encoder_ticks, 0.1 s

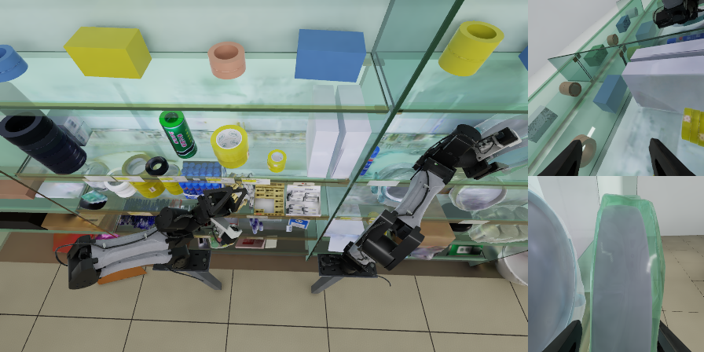R joints -41 76 71 -1 43 7, 229 -661 390, 10 -99 -10, -99 -9 -4, 61. L joints -63 37 15 57 7 99, 104 71 383, 27 -79 56, 41 -43 -80, 62. Camera -198 -26 971, 52 3 -86, 4 -100 -2
1577,2911,2851,2033,2538,2127,61,1330,2473,2221,2700,2124,3173,62

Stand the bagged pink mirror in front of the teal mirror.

1625,2864,2832,2003,2620,2136,62,1330,2473,2221,2700,2124,3173,62
